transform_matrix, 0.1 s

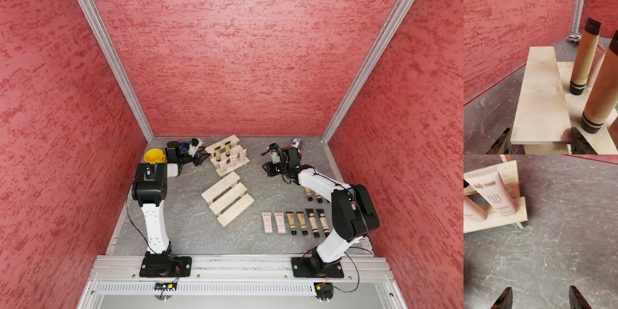R 432 -142 122, 61 38 -69, 42 -90 -12, 50. L 525 179 118, 54 -81 -20, -83 -55 -1, 51. Camera -120 50 894, 63 -1 -78, 0 -100 1
right matrix: 0.668 0.423 0.612 0.432 0.219 -0.898 0.381 -0.142 0.711 -0.120 -0.693 0.122; gripper: 0.050
left matrix: 0.109 -0.833 0.543 0.525 -0.174 -0.554 -0.814 0.179 0.979 -0.006 -0.205 0.118; gripper: 0.051

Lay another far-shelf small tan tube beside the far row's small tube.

right matrix: 0.396 0.515 0.760 0.456 0.171 -0.855 0.490 -0.094 0.902 -0.064 -0.426 0.162; gripper: 0.051
left matrix: 0.110 -0.833 0.542 0.525 -0.172 -0.553 -0.815 0.179 0.979 -0.004 -0.204 0.118; gripper: 0.043
